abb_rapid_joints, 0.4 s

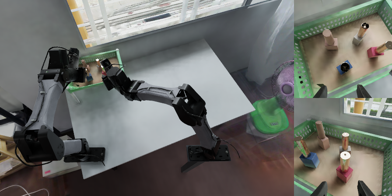R joints 59 122 95 4 20 7, 368 194 194, 73 56 -39, 61 -79 1, 44. L joints 3 73 69 -46 7 8, 347 312 230, 63 -8 -77, -13 -99 0, 43. Camera -175 -8 937, 47 0 -88, -2 -100 -1
T_ROB_R: MoveAbsJ [59.0,122.2,95.5,3.8,19.5,7.1], vmax, fine, tool0;
T_ROB_R: g_MoveTo 44.3;
T_ROB_L: MoveAbsJ [3.3,73.1,68.6,-45.8,7.5,8.3], vmax, fine, tool0;
T_ROB_L: g_MoveTo 42.8;

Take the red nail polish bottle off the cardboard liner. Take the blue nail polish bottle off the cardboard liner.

T_ROB_R: MoveAbsJ [57.3,128.5,103.5,0.7,18.6,6.9], vmax, fine, tool0;
T_ROB_R: g_MoveTo 43.5;
T_ROB_L: MoveAbsJ [1.3,77.6,66.6,-40.5,7.3,7.4], vmax, fine, tool0;
T_ROB_L: g_MoveTo 41.6;
